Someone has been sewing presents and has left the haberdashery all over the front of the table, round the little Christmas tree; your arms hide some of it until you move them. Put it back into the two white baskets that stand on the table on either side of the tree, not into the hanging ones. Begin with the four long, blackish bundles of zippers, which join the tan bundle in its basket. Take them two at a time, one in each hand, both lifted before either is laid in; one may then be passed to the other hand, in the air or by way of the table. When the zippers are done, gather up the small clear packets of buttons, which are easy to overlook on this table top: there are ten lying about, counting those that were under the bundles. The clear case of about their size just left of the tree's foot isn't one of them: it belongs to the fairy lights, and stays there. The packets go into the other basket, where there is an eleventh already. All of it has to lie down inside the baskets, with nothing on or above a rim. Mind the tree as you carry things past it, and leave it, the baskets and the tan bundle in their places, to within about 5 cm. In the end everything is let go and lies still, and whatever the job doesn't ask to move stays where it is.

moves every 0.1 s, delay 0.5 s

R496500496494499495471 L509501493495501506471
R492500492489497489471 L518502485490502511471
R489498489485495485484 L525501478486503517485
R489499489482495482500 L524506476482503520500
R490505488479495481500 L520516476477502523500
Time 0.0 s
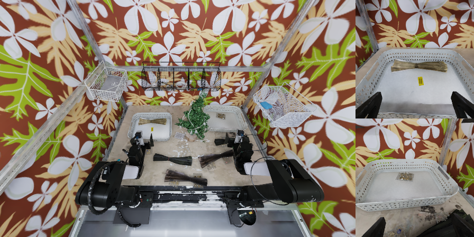C551 R596671352518520596598492483091 L441668350496515599600501504091

R491510486477494480500 L519519476475501524500
R492511484476493480500 L518518474476502525500
R492510484477493480500 L517516472477503525500
R491507484477491480500 L515513472478503525500
R491506483478491480500 L514509472479504524500
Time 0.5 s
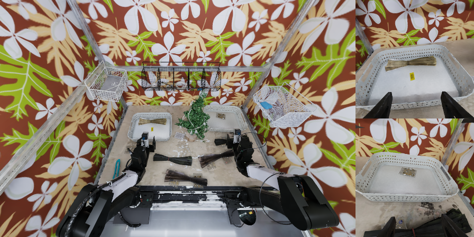C551 R592668349515529595597479491062 L452665343501523597599513496062

R492504482479490481500 L515506472480505523500
R493502482480489482500 L514506472481506522500
R493501482480488482500 L515507472481507521500
R492499482480487483500 L514506472481508520500
R491499482481486484500 L516503472482509519500
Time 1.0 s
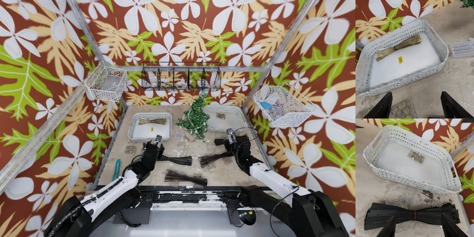C551 R587671344513549586590458510062 L465669333503547588591536478062

R492501482480485484500 L517502472483510518500
R492504481480484484500 L518501471483511517500
R490504481479483485500 L519502471482512516500
R489503480480482487500 L520502470481513515500
R488501481480482488500 L521502470481514514500
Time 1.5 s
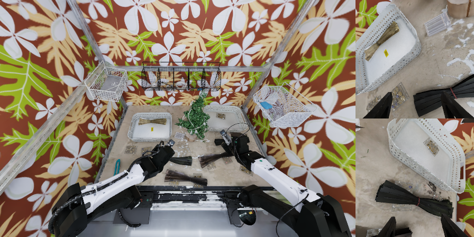C551 R582671339512566574577447535062 L476670323501567574575549455062

R488502480480481489500 L521502469481516513500
R488502480480480490500 L521502469481517513500
R489502479480479491500 L521501469480518512500
R489502478480478492500 L522501468480519512500
R488502478480478493500 L523501468480520511500
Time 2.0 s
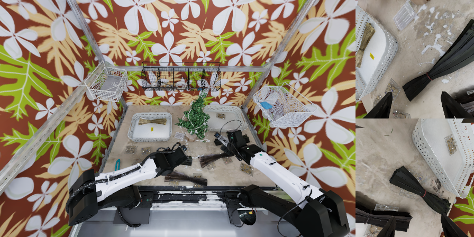C551 R578671334512579560559446560062 L487671313499581559555550433062

R487502478480477494500 L523501467480521510500
R486502478480477495500 L523500467480522509500
R485501478480477495500 L523500467480522508500
R485501478480476496500 L522500466480523507500
R485501478481477497500 L520500468481521506500
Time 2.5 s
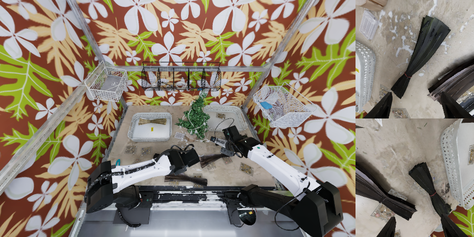C551 R574672329509590544537456582062 L498672304499591540533538414062

R490501481484482498500 L512499474485517505500
R491500482486485499500 L510499477487515505500
R492499484487486500500 L508498479488513504500
R491499485488487500500 L509498481489512504500
R491499486489489500500 L506498483490511503500
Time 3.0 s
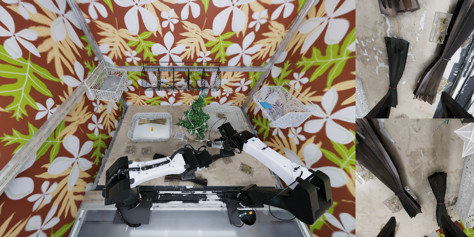C551 R569672325506596526512474596062 L511673294501598520506520402062

R493499487490490500500 L504498485492509503500
R495498488492493501500 L501498487494507503500
R495498488491492501500 L499498490495504503500
R493498487490490501500 L497498492496503503500
R491499487489488501500 L496498494497502503500
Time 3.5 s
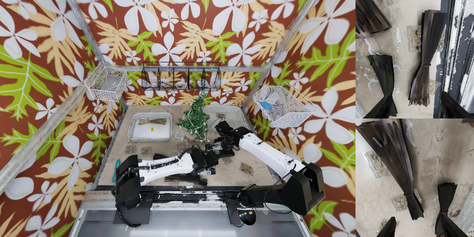C551 R566673322503599514496486599062 L517673288501600507490507401062

R490500486488487501500 L497498495497502503500
R493499486490490501500 L497498495497501503500
R496498488492493501500 L497498496498501503500
R498497489494496500500 L497499496
R498497490495497500500 L498499497
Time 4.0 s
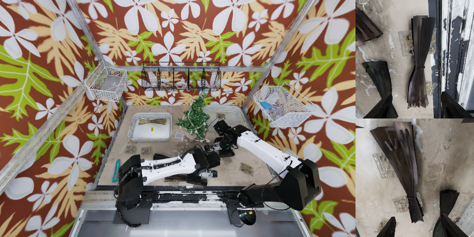C551 R564673321502600508488492599062 L518673286502600503484503401062

R498497491495498500500
R499497491495498500500
R499498492496498500500
R500499494497499500500
R500500496
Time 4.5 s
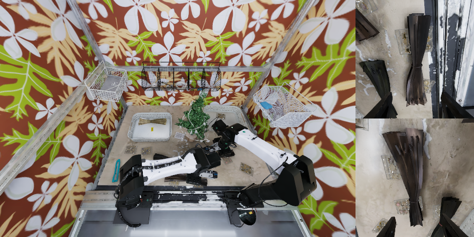C551 R562673320500600503480497598062 L517672284499600501483501401062

hold
hold
hold
hold
R504510502500499500500 L497511502
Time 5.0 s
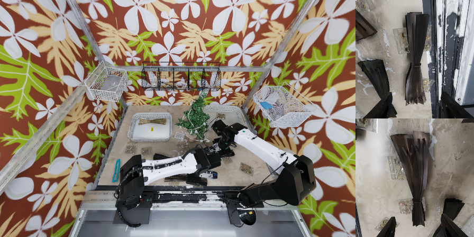C551 R562673318500600499478501598062 L517672284498600501483500401062

R509521504 L493522503
R514532505500498500500 L489533503500499500500
R517538504500497500500 L486536503
R517539507501497500500 L490534505501498497500
R515537509503496501500 L492532507501497496500
R512538510503497501500 L495531507501498495500
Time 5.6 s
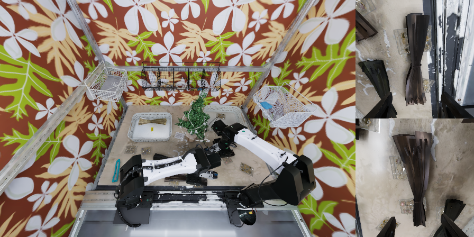C551 R562673317500600499477501597062 L517673284499600501483500401062

R510538509503497501500 L498530507502498495500
R506534508503498501500 L501528506501499495500
R504530506503499501500 L501527505501499496500
R503523505503500501500 L501524504
R503518504503501501500 L499521503
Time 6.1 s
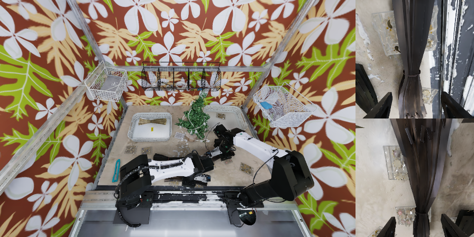C551 R567686317501600496474504596062 L511688284495600499484498401062

R503516503 L498517503
R504515501 L497516502
R504512500501501500460 L495513502500499500460
R505510498500501500460 L493512501500499501460
R507510494498502499460 L493512503501499501460
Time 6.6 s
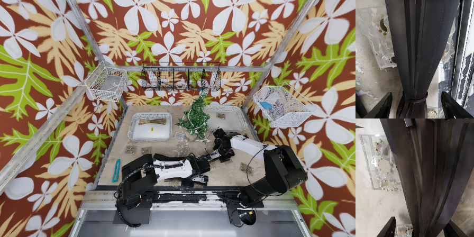C551 R569697319501600497471503596062 L512697284498600500484500401062

R507510491497502498473 L493512505502499502473
R508510491497502498475 L493511506502499502474
R508510491497502498475 L493511506503499502474
R508510490496502498475 L493511506503499502474
R507498491497502498490 L493498506502499502490
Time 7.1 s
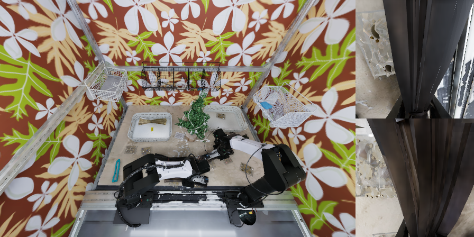C551 R568699322499600502470498595027 L513699283500600498484498401027

R507485491497502498490 L493484507502499502490
R502467490497502498490 L488465515503499501490
R497449492498502499490 L483448523
R490439497 L478440529
R486439495 L474440530
R492460490 L477461518
R499479488497502498490 L481480507500502504490
R504491490497503498490 L485493500500502504490
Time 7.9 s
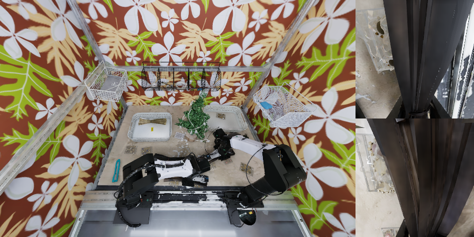C551 R568696319500600498471502596026 L512695285499600498485498401027

R502493494 L490495500
R501493498 L494495502
R500493500 L495495502
R499493501 L496495502
R499493502503501501490 L497495501
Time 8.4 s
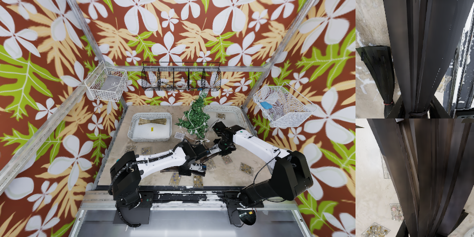C551 R564681320500600498470501595026 L507680294500600500486500401027

R499495502 L498496501
R500497502
hold
L499502500
L499502500
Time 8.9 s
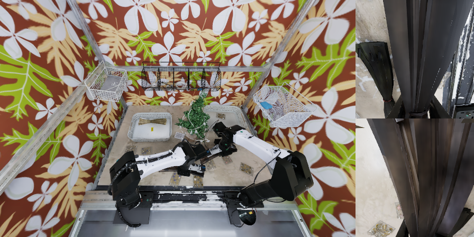C551 R565680318501600497472503596026 L506679294498600500485500401026

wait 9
R499501499 L487500501
R498500498 L474500501500499500490
R497500496 L463498505
R495500494 L462494509501499498490
R494500491500501500490 L465494517
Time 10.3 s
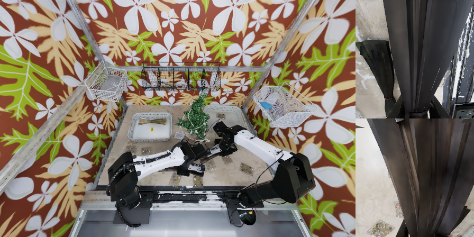C551 R565679319500600499473501596026 L505678294499600501485501401026

R495499490 L467496522500500499490
R495499488500503500490 L472498528
R496501486499503500490 L474498530
R495502484498503499490 L478498532500503500490
R495504482498503499490 L482498534500503500490
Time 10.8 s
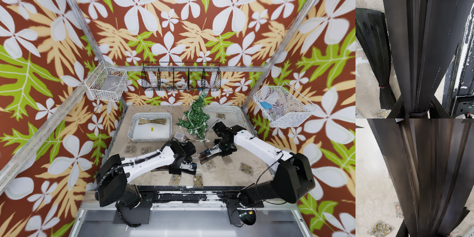C551 R564678318500600499472501596026 L493678296498600500489500401026

R494504482498504499490 L486497538500504499490
R493504481498504499490 L489497542500504499490
R492503482498505499490 L489497543500504499490
R491504482498505499490 L489497542499503500490
R490505482497505499490 L487498541499503500490
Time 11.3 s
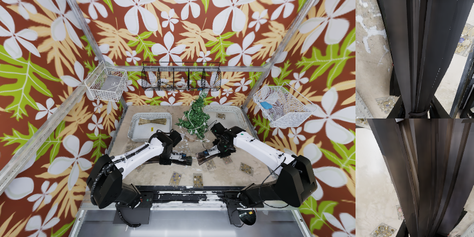C551 R560677316499600501473499596026 L480678308499600500494500400026

R489505483497505499490 L486498540499503500490
R487506484498506499490 L483498538499503500490
R486506484498506498490 L482498537499503500490
R484507485498506498490 L480499536
R483508487498506498490 L479500535498502500490
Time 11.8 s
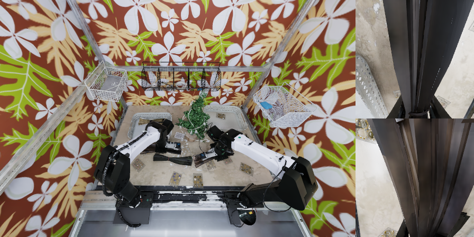C551 R555677312499600501476499597026 L473678325499600501495501400026

R481509489498507499490 L478500535
R479508491498507499490 L478501534
R476506493499507500490 L478501534498501500490
R474506493500507500490 L478502533
R473506491500507500490 L480504534498500499490
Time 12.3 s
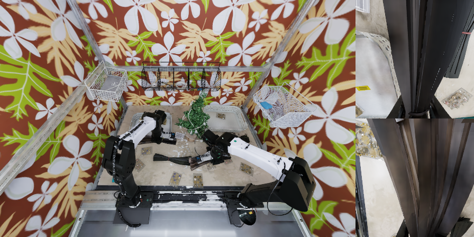C551 R549677307499600501479499598026 L465677341499600502496502400026

R472507491500507500490 L481506535498499499490
R472507491499507500490 L484511535497499499490
R472508491499508500490 L487515535497499499490
R471509490500508500490 L491522532497499499490
R470509488500508500490 L493526530498498499490
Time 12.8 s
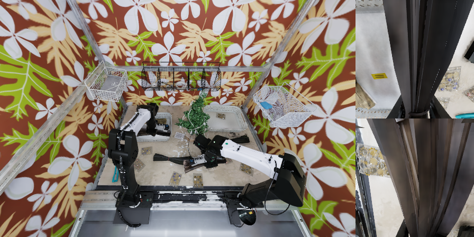C551 R540679303501600499484501599026 L454677357499600502498502400026

R469511488500508500490 L495530528
R468512489500508500490 L497533528500498499490
R468516489500508500490 L499537520
R469518489500508500490 L500540513499500499490
R470522489500507500490 L502536509
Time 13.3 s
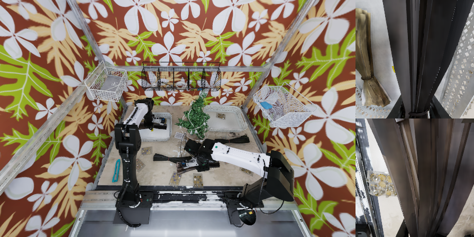C551 R529681299501600499489501599026 L447682373499600503502503400026

R471525490500507500490 L502535505498500499490
R474528492500506500490 L502528502498500499520
R477531493500506500490 L502520502498500499520
R485529497500505501490 L502514501499500499517
R490527499501503501490 L502512500
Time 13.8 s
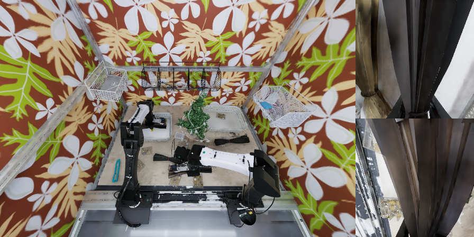C551 R517685294502600499495501600026 L445693381499600502504503400026

R495519500501502501520 L501499499
R499515498500501500520 L501485499499500499500
R503513496499501498517 L504471493
R505513496 L507460489500502499500
R506513496499501497500 L509456484
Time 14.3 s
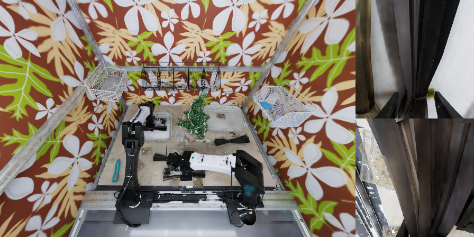C551 R509695291502600499500501600026 L445698382499600503504503400045

R507500496499500497500 L514450477500504499517
R508485497499500497500 L517451470500505499517
R516473503 L521459464499506499509
R524465509 L523468462498506499500
R522466510 L519478472499505499500
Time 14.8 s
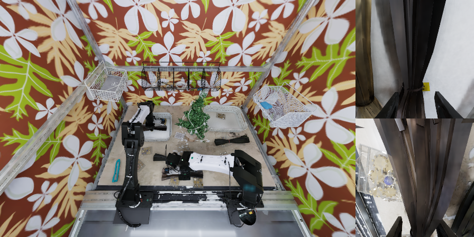C551 R507696292499600500502500600044 L445695380498600500504500400045

R529469514501498501500 L518482472499504499500
R536476514500497500500 L518482469500504499500
R544481514499496498517 L521483463501504499500
R545480516499496499517 L524483463503504499500
R544479515500495500510 L525486466504503498500
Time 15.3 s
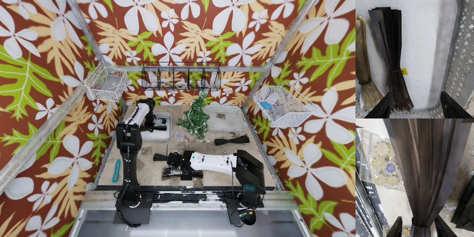C551 R511692292501600499502501600044 L450680369498600500499500400061

R543480514500494500500 L525490468504502498500
R543482513500494500500 L527492470504500498500
R544483513499494499500 L531492472504498498500
R545484512499494499500 L535490474504496498500
R545485511499494499500 L537489476503495498500
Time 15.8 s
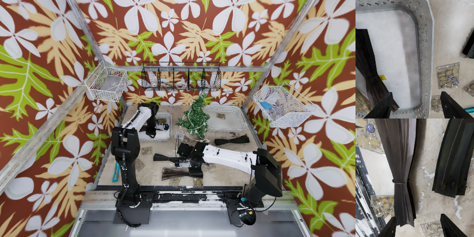C551 R523684299500600499503501600061 L456677354498600496493496400061

R545486510499493499500 L537490475503494498500
R545487510499493499500 L536492474502494498500
R544490512499493499500 L534493471502494499500
R543493513499493499500 L533493471502494498500
R541495516499493500500 L532493470502495498500
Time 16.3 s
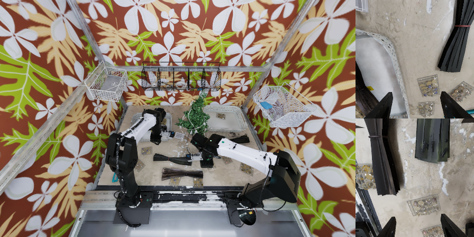C551 R539679306500600500501500600061 L466676341498600498490498400061

R539496517499492500500 L531494470502495498500
R537496520499493500500 L532494469502495498500
R535496522499493500500 L532495469501495498500
R532495526499494500500 L531494469501495498500
R530496529499495500500 L531494469501495498500
